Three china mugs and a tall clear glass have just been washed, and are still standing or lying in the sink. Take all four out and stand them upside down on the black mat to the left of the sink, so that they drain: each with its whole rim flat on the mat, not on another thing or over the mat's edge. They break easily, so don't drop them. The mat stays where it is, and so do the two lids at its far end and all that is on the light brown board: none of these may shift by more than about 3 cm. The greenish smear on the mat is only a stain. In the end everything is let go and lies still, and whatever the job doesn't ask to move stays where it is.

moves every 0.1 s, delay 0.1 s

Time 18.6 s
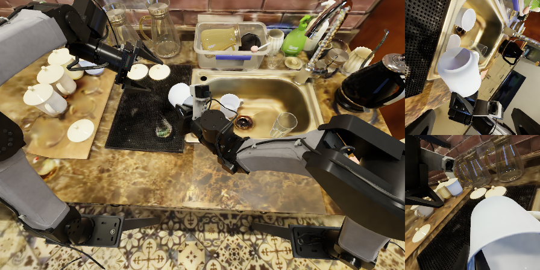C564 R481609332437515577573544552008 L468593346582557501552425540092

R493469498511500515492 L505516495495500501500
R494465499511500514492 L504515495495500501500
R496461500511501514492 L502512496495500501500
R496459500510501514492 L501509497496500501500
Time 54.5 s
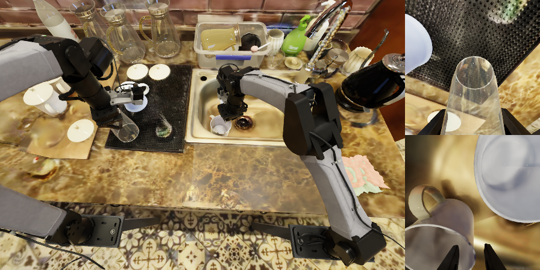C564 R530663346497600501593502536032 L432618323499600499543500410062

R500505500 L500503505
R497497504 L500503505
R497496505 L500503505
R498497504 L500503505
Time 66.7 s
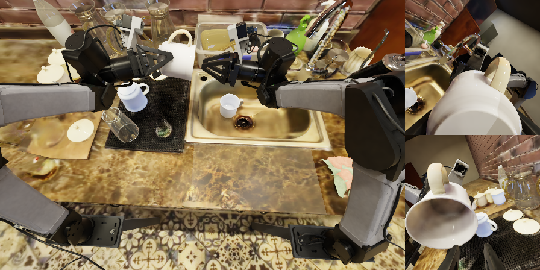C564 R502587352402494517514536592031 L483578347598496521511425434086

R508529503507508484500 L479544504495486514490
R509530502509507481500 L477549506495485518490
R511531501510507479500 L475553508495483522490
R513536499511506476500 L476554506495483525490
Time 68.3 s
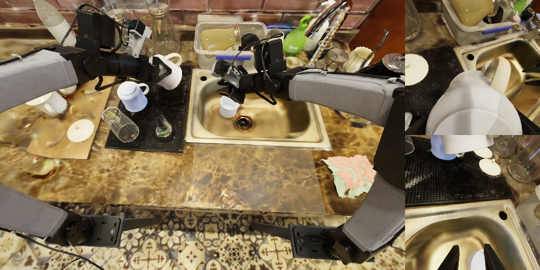C564 R514615353429559539526471592031 L469597360557563553581470449086

R511523497503492479500 L497509506496502519490
R513528497502492477500 L497506505496502519490
R514531499502491474500 L500504507496502519490
R514536498501490472500 L501503506497503519490
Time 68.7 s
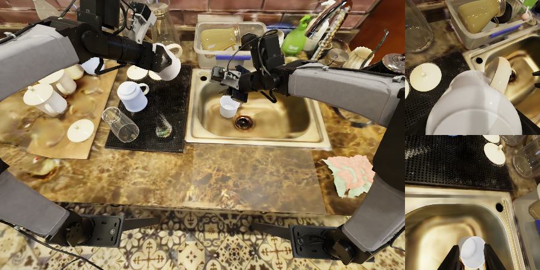C564 R518616354441569542513457589031 L470591366546569555584485448086

R515543497499489471500 L498522497492503520490
R517550496497489470500 L494540490487503521490
R519551495496489470500 L492553486484503521490
R520548496496488470500 L491555484483503520490
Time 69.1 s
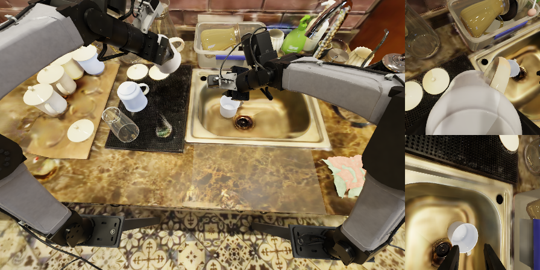C564 R521621355454578542497451587031 L471590367539575554584495447086

R520545496496488470500 L492554482484503518490
R520543496495487470500 L493552481485503516490
R520544495494487470500 L494550482486503513490
R521545494494486470500 L494551483487503510490
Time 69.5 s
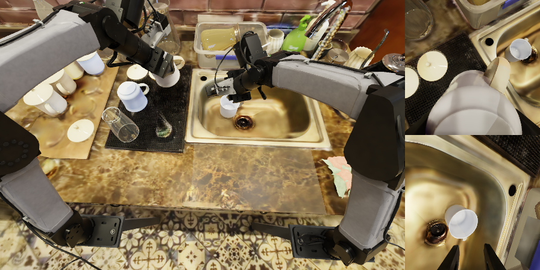C564 R525627357471586542477451584031 L470601364529585545584500445086

R522544493493486471500 L490556477485502510490
R521543492492486472500 L487563470482502511490
R518538493492489477500 L487559471483502510490
R517537492492488477500 L490546477486502508490
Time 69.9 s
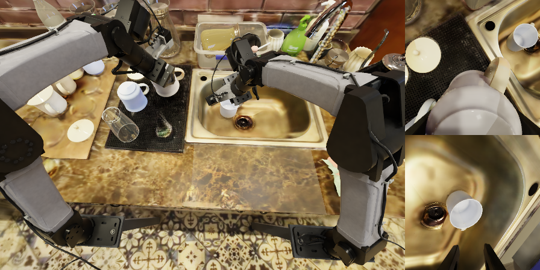C564 R528632359487590541457458580031 L469610360526589537583499445086

R517538492492487476500 L493535482489502507490
R515539492491486476500 L494528485491502506490
R514540492490487476500 L494527486491501506490
R515539491490487477500 L494527485491502506490
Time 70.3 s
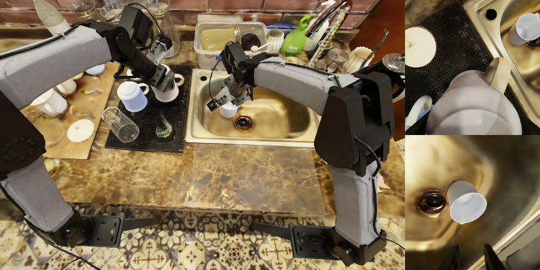C564 R531637361500591542441467574031 L468613359525591535583499444086

R516537490490487477500 L494527485491502506490
R518537490490487477500 L494526486492501506490
R518536492490488477500 L495520487493501505490
R518537493490491481500 L497511491496501503490
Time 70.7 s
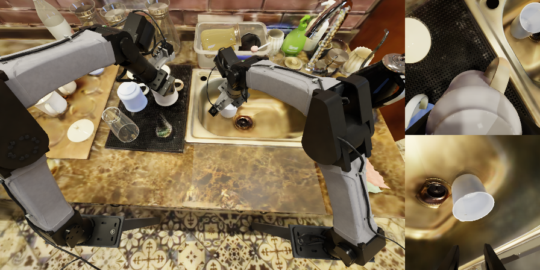C564 R532640362511590542429477567031 L467619356521593529583499444086

R519537493489494485500 L498502496
R518535492489496489500 L499498499
R518533492490498491500 L500497500
R517533492490498492500 L500497500
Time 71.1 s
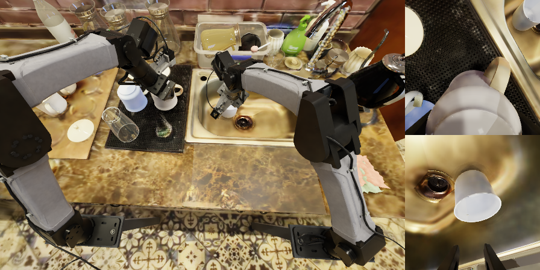C564 R533643363515589542425483564031 L467621355520594527582499443086

R517534493490499492500 L500496500
R517535494490499492500 L500497500
R518533494491500493500 L500496500
R518530492491500493500 L500496500
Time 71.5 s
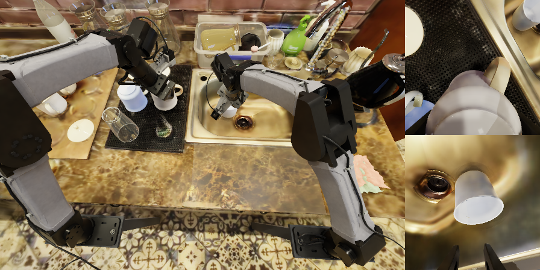C564 R534645364516589542424484563031 L466621355520594527582499443086

R516527491491500494500 L500496501
R515527490491500494500 L500496501
R514527490491500494500 L500496501
R514527490491500494500 L500497501
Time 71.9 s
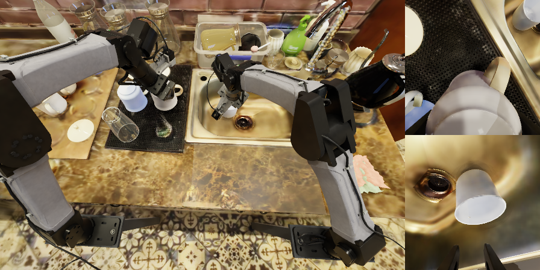C564 R535646364517589541424485564031 L466621355520594527582499443086

R513525490491500494500 L500497501
R510517491493499496500 L500497501
R505506495496499498500 L500497501
R501498498 L500497501
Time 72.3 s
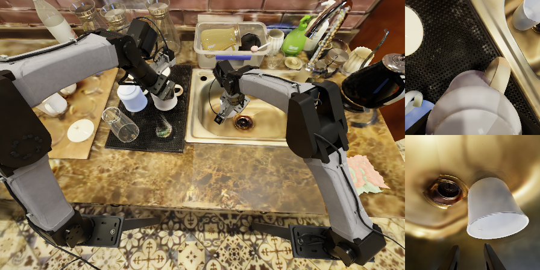C564 R538653362521591535424493565031 L466621355520594527582499443086

R499497499 L500497501
R499497500 L500497501
R498497501 L500497501
R498497501 L500497501
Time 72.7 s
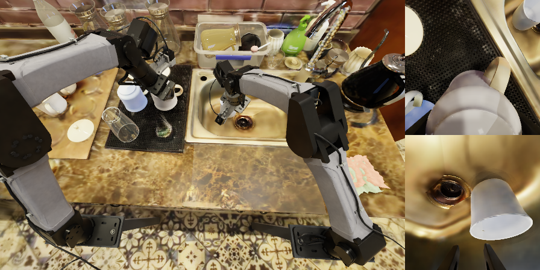C564 R539653361522592534424495564031 L466621355520594527582499443086

R498497501 L500497501
R498497501 L500497501
R498497501 L500497501
R498497501 L500497501
R499497501 L500497501
R496498509505503503500 L502500503501500499490
R494499518509506505500 L503503506502500498490
R494511522508504506500 L502509505
R495521524506502506500 L501514504501500499490
R497532521503500505500 L501517503
R499538515501499504500 L501517503
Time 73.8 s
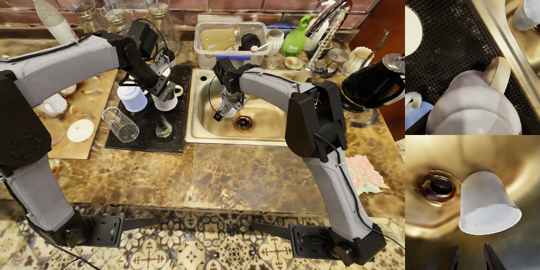C564 R538654366520590538425488565031 L466622355520594527582499443086

R502534507499499502500 L501514504
R502524503499499501500 L501512503
R502518501499500500500 L502510503500500499490
R504520499498500499500 L502509503
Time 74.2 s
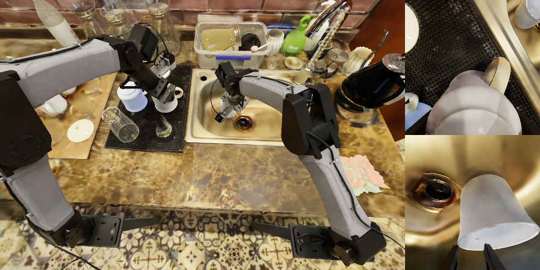C564 R539659367520591537425490565031 L466624355520594527582499443086

R506522497 L501509503
R507523496497500498500 L501509503
R509525495497501497500 L502510503
R510526494496501497500 L502510503
R509525494497501497500 L502510502
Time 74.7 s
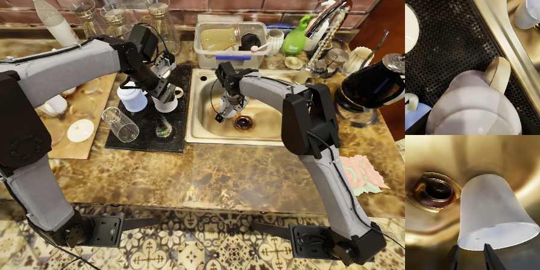C564 R539659367520591537425490565031 L466624355520594528582499443086

R509525494497501497500 L501510501
R509525494497501497500 L501509500
R509525494497501497500 L501508499
R509525494497501497500 L501508498
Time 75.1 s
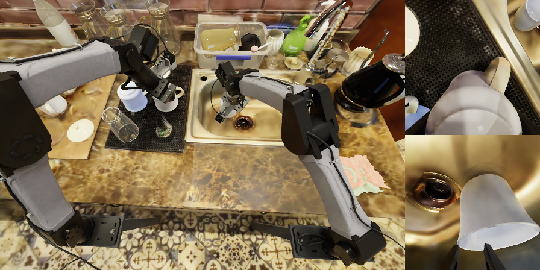C564 R539659367520591537425490565031 L467624355521593529582499443086

R509525494497501497500 L501508498
R508524493496501498500 L500507498
R506524493496501499500 L500505499
R503523492495500500500 L501502499
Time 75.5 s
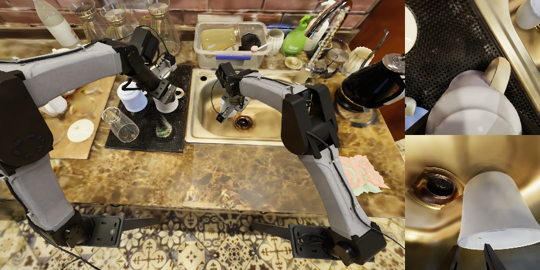C564 R541659368524589538425492566031 L467626355520594528582499443086

R501523492495500501500
R500522491495500501500
R500522491495500501500
R500522491495500501500
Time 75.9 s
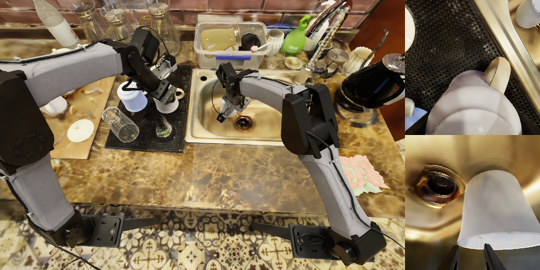C564 R542659368525589538425492566031 L467626355521594527582499443086

R500522491495500501500
R500522491495500501500
R500522491495500501500
R500522491495500501500
R500522491495500501500
R500500500500500500500
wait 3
R499499496498500500500
R499496492497500500500
R493490486497500502519
R488485479496499503519
R488483481496499503510
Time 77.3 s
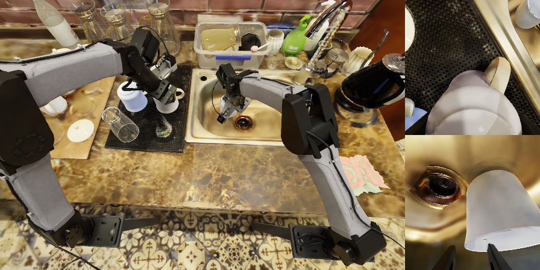C564 R543661366525590536425495566044 L467626355521594527582499443086

R487473492500500504500
R486466500503500504500
R486466500503500504500
R486466500503500504500
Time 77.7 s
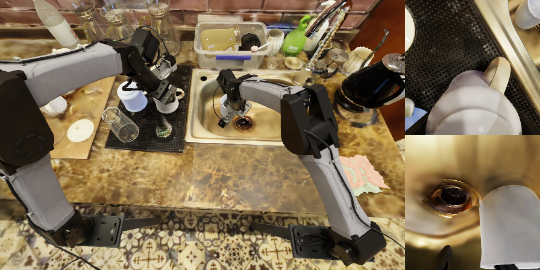C564 R544664363526591532425498567049 L467626355521594527582499443086

R486466500503500503500
R487466500503499503500
R488467503504499503500
R492471507505500503500
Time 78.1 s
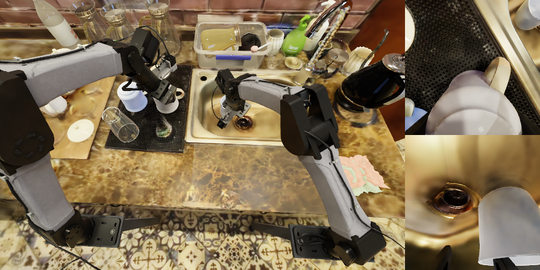C564 R541661361525592531425498566049 L467626355521594527582499443086

R498481509504501502500
R502493507503501501500
R503501504
R502504502
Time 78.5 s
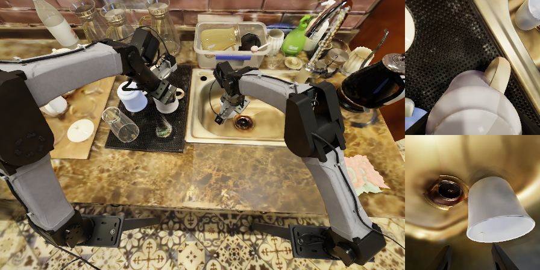C564 R539655362523591534425494566049 L467626355521594527582499443086

R501504501
R501504501
R501504501
R501503501
R501504501
R501503501
R501503501
R501502501
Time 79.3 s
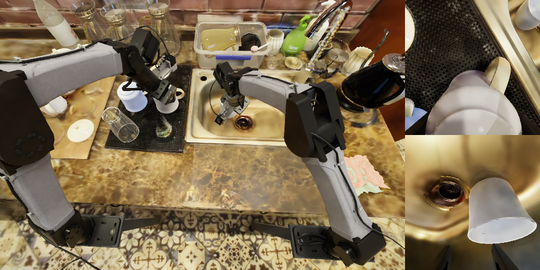C564 R539655362523591534425494566049 L467626355521594527582499443086

R501502500
R501502500
R501501500
hold
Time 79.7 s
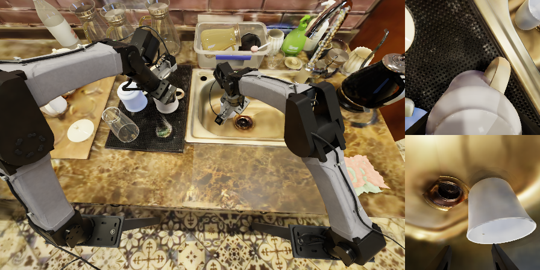C564 R539655362522591535425494566049 L467626355521594527582499443086

hold
R498501507502498501500
R494500513505495502500
R497511509503495501500
R502523502500496499500
R507528504
R510530508499499499500
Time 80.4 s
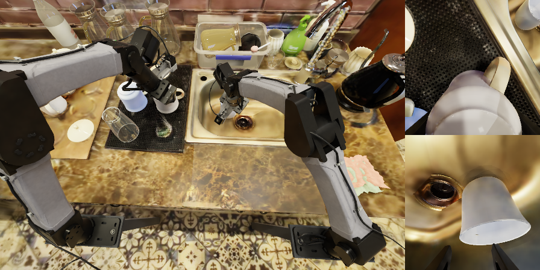C564 R538657364520590538423491563049 L467626355521594527582499443086

R511532511
R510531511
R506526510499500500500
R502518509
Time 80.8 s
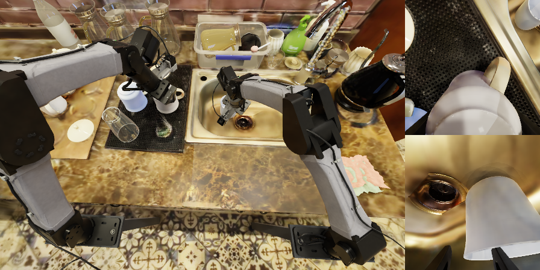C564 R542663367522590537424492564049 L467626355521594527582498443086

R499512503
R498509498498499501500
R498509494497500500500
R498509490496500500500
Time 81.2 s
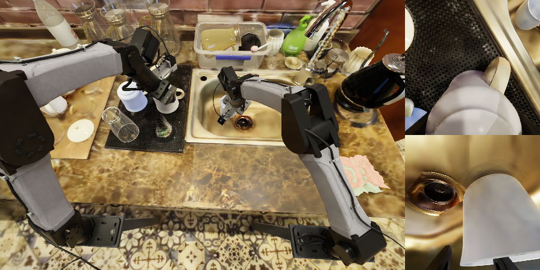C564 R542664368521590538424491564049 L467626355521594527582498443086

R498508489496500500500
R499508489496500500500
R500507490496500500500
R499505492497501500500
R498504494
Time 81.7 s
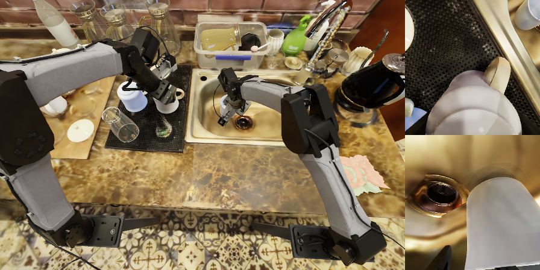C564 R542665367522590537424492564049 L467626355521594527582498443086

R499504494
R499504494
R499504494
R500504494497500500500
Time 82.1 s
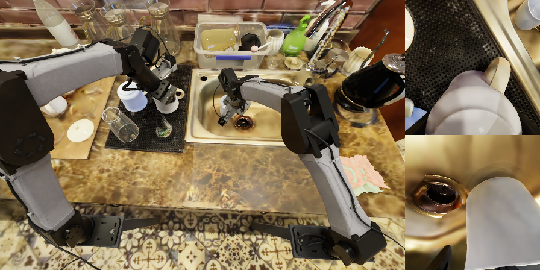C564 R543665367522590537425492565049 L467626355521594527582498443086

R499504495
R499503496
R498503497
R498502499
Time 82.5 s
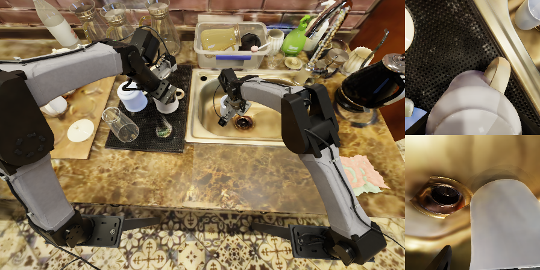C564 R543665366523591536425493566049 L467626355521594527582498443086

R498502500
R498502500
R498501501
hold
hold
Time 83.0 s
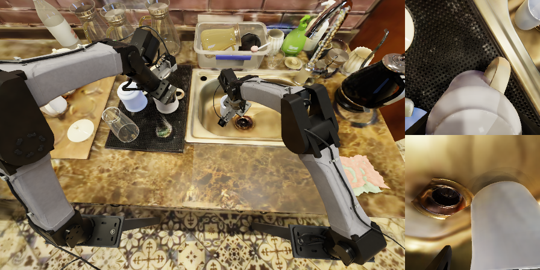C564 R543665365522591535425493565049 L467626355521594527582498443086

hold
R501502500
R501503499
R501503499
R501503499500500500460 L500500500500500500514
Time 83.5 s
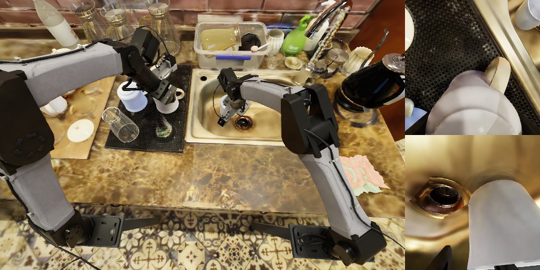C564 R542665366522591536425493565049 L467626355521594527582498443086

R501502499500500500460 L500500500500500500506
R500501500500500500468 L500500500500500500506
R501502500500500500490
R501502500500500500493 L499502499
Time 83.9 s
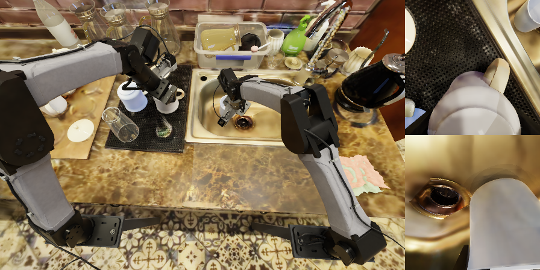C564 R542665366522591535425493565008 L467626356521594528582498443090

R501501500500500500493 L499502499
R501501500500500500493 L499502499
R502497497499500499493 L498499495498500501500
R504492495498500498493 L496497491497500501500
R497483498499500504493 L492487486496500502500
R491474501500500510493 L490477482496500502500
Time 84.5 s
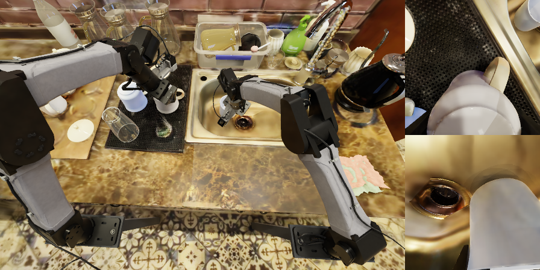C564 R542665366522591535425493565008 L467626355521594526582498443091

R487467501501500517493 L488463479496500502500
R482460501502500524493 L486449478
R481459503504500522493 L488451483
R480454509506501524493 L487450482
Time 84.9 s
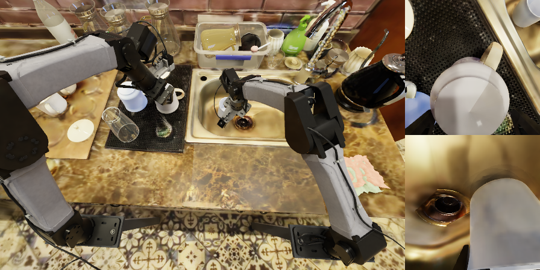C564 R541665361514594530425490565008 L465620350519596522582497443091

R481449513509502525493 L486453481499501501500
R482447514510502525493 L486460481
R480441516510503527493 L485455480
R477435520512503529493 L485452478
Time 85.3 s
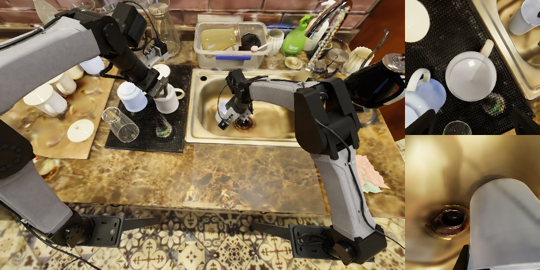C564 R539665356500597524428483568008 L463608347519596523582498443091

R478436523513503526493 L487457481
R477433521513503528493 L497456488502502494500
R475432520513503531493 L506456493504503488500
R478437519512502526493 L506466495504502489500
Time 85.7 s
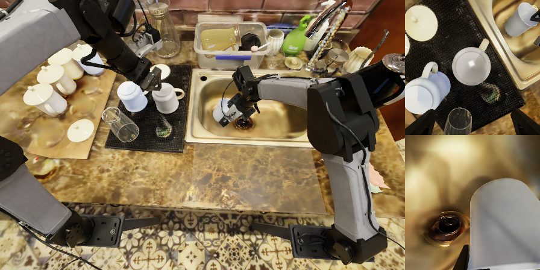C564 R536660354481595523436470571008 L462596346522594524582495442091

R477434520512501528493 L514470501505503486500
R474431521513501531493 L522474506506504482500
R473427516512501534493 L530479511507505478500
R476431519512501529493 L524482511507504482500
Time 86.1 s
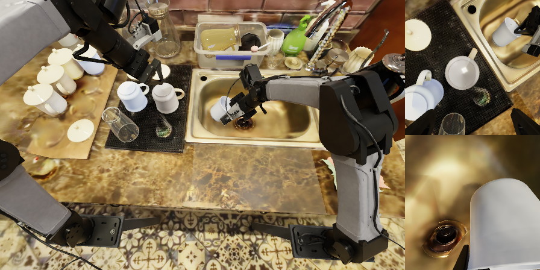C564 R534657352467592522443462573008 L466592346533591525579488440091

R479435523514500522493 L515486508505502488500
R477433522514500525493 L517492507504502487500
R477429516512499529493 L522496508503503483500
R479431516512499526493 L518498507502503485500
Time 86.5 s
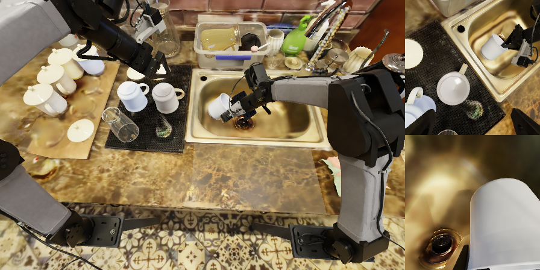C564 R531653351453585522453455576008 L473590349547584527574479436091

R482433521513499521493 L512496505502502489500
R480429520514499524493 L515495507503503487500
R477425516513499530493 L519498507502504484500
R480427516513498527493 L516500505501503486500
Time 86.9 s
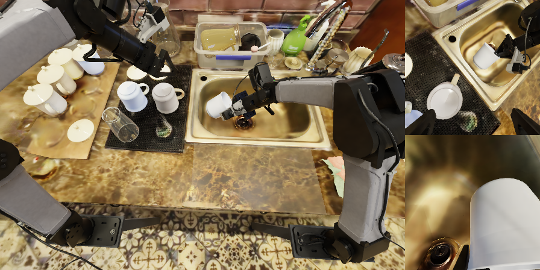C564 R528650350443579521460451578008 L477590350557578527569472433091

R482430519514498522493 L510498505501502490500
R481426519514498525493 L513498506502503487500
R483430517514498522493 L510500505501502489500
R481424514513497527493 L513504504500504486500
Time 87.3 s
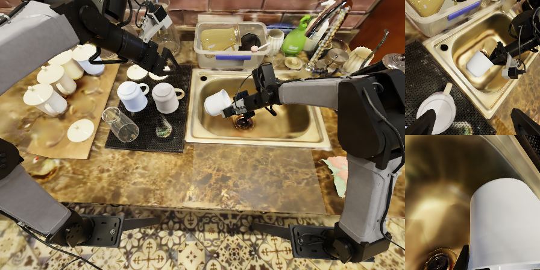C564 R526646350434572521468448579008 L480590351565572526564467431091

R484427515514497523493 L510501503501503489500
R485430516515497520493 L507501503501502491500
R484426514515496524493 L510502503500503489500
R485428514515496522493 L509502503500503490500
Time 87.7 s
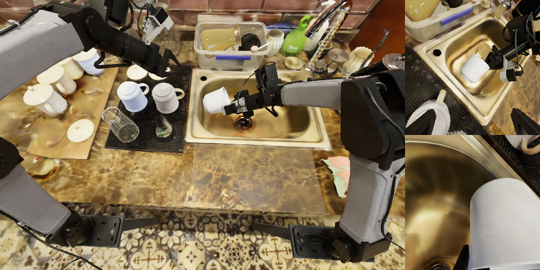C564 R524644350428566521474446580008 L483590352570567524560462430091

R484422512514496527493 L510506501499504487500
R486425513515496523493 L507507501499503490500
R488428513515496519493 L505507500498502492500
R486423511515495523493 L507506500499504490500
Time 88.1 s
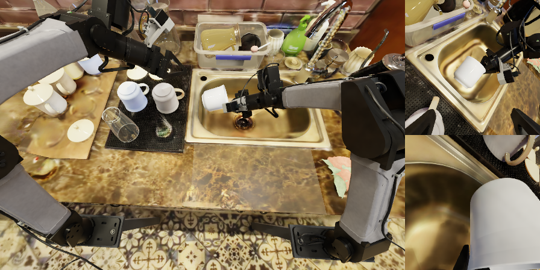C564 R522640350420556521482445581008 L485591352576561522555457428091

R488425511515495521493 L506506500499503491500
R489428511516495519493 L504508500498502493500
R489425510516495521493 L505509499497503491500
R491429509516495519493 L504508499498503492500
